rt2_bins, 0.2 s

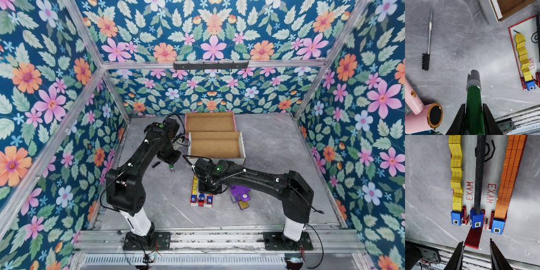R 190 51 93, 3 26 -97, -2 -97 -26, 32. L 311 216 153, 1 0 -100, -50 -87 0, 20. Camera -107 50 910, 61 1 -79, 0 -100 -2

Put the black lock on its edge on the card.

0 128 129 120 128 129 126 168 127 128 128 127 129 128 255
